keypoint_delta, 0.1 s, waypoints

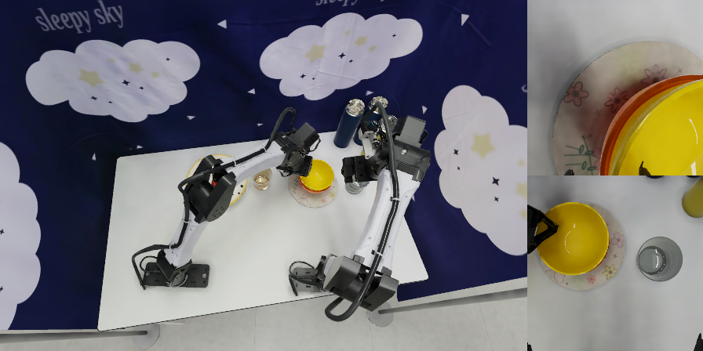R 263 673 381, -6 89 46, 99 1 13, 91. L 127 866 486, 32 92 21, 91 -23 -35, 34. Camera 937, 0 88 47, 100 0 0

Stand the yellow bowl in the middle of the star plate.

R500500500495499499504500501 L500488498507495509500496516
